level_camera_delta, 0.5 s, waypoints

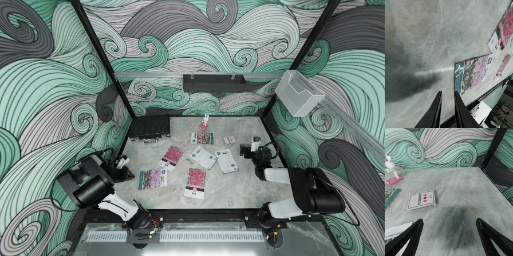R 374 715 441, 4 41 91, 100 -1 -4, 90. L -362 759 255, 50 86 10, 86 -51 11, 20. Camera 795, 0 77 64, 100 0 0

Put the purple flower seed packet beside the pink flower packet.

R500500500 L507495493497500494499
